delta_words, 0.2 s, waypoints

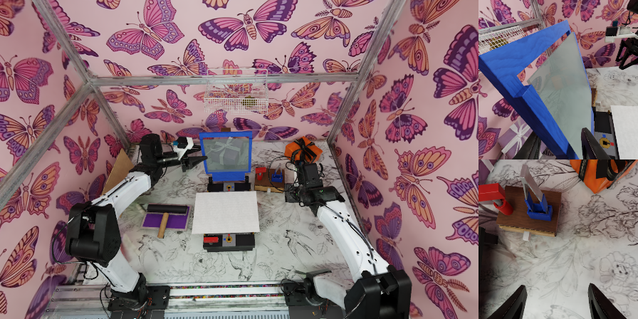R 212 711 413, -1 82 57, 100 0 2, 60. L -141 609 522, 94 12 33, 30 24 -92, 39. Camera 888, 0 78 63, 100 1 0

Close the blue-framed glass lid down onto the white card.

R down 1 tipaway 0 close 1 L right 10 near 90 tipaway 22 cw 4 tipleft 5 close 5
